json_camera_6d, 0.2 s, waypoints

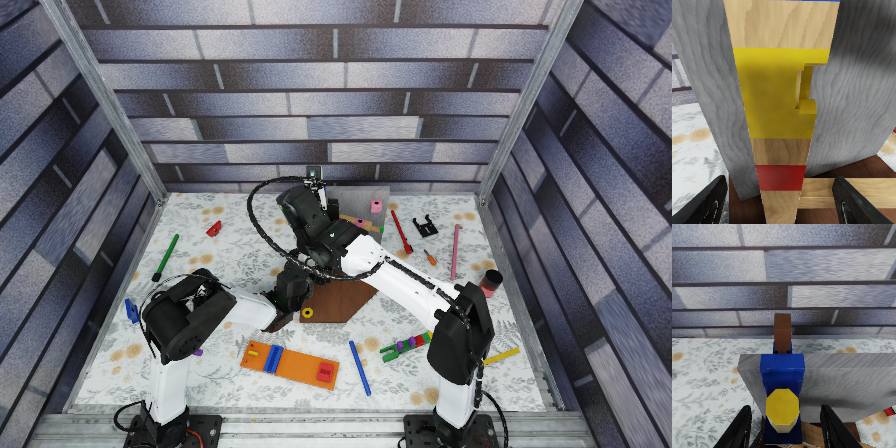R -43 -51 792, 1 -46 89, 100 0 -1, 51. L -49 76 940, 31 -59 75, 95 25 -20, 76. Camera 875, 0 -64 -77
{"right": {"position": [-0.043, -0.051, 0.792], "rotation": [-0.008, -0.890, -0.456, 1.000, -0.004, -0.010], "gripper": 0.051}, "left": {"position": [-0.049, 0.076, 0.940], "rotation": [0.069, -0.768, -0.637, 0.949, 0.249, -0.196], "gripper": 0.076}}

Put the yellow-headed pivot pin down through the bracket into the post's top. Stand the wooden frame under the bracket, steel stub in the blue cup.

{"right": {"position": [-0.042, -0.046, 0.779], "rotation": [0.005, -0.885, -0.466, 1.000, 0.008, -0.006], "gripper": 0.052}, "left": {"position": [-0.054, 0.076, 0.921], "rotation": [0.052, -0.748, -0.662, 0.948, 0.245, -0.202], "gripper": 0.077}}
